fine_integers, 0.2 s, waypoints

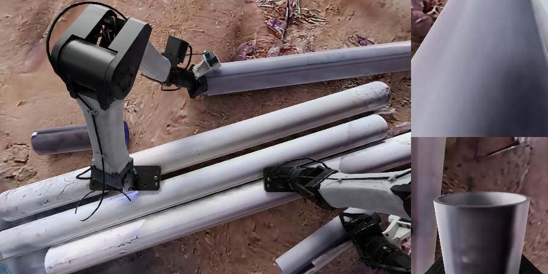R -126 -383 108, 26 -6 -96, -83 -52 -19, 69. L 316 -1 23, 3 -78 -62, -90 -29 32, 0. Camera 18 32 687, 18 -2 -98, 1 -100 2
-12612,-38302,10787,-26394,15025,-3898,6870,31617,-104,2301,19741,-12246,6290,0

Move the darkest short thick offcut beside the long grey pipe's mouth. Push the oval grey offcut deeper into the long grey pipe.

-12881,-38314,11516,-26479,15139,-3646,2782,33657,-1970,3736,19523,-12592,7610,0
